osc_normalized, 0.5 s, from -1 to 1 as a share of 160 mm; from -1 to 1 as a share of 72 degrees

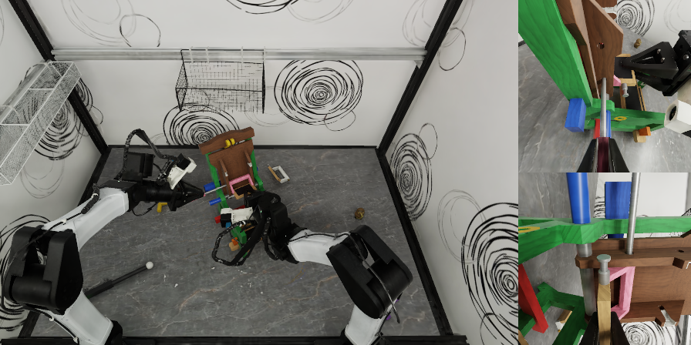R 404 -28 162, 86 44 -26, 23 12 97, 8. L 387 115 184, 30 -83 -48, -85 -45 26, 12. Camera -125 -53 897, 64 -1 -77, -1 -100 1

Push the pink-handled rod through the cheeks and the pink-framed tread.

[0.000, 0.000, 0.000, 0.000, 0.000, 0.000, 1.00, 0.014, -0.025, 0.000, 0.000, 0.000, 0.000, 1.00]
